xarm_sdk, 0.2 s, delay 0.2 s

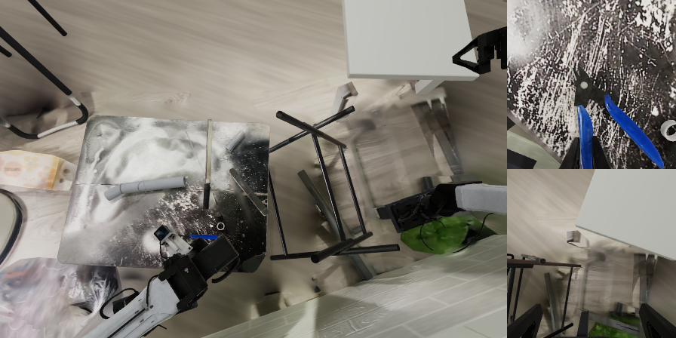R 280 -442 320, 48 1 -88, 0 -100 -1, 95. L 93 261 31, 23 13 -97, 47 -88 -1, 13. Camera 101 90 749, 22 -7 -97, -32 -95 0
right.set_servo_cartesian([280.2, -442.4, 319.8, -179.4, -28.5, -0.5])
right.set_gripper_position(850)
left.set_servo_cartesian([93.2, 260.8, 31.3, -179.4, -15.1, 27.8])
left.set_gripper_position(117)

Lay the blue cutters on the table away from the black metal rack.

left.set_servo_cartesian([88.9, 266.8, 19.6, -179.9, -14.9, 28.7])
left.set_gripper_position(52)
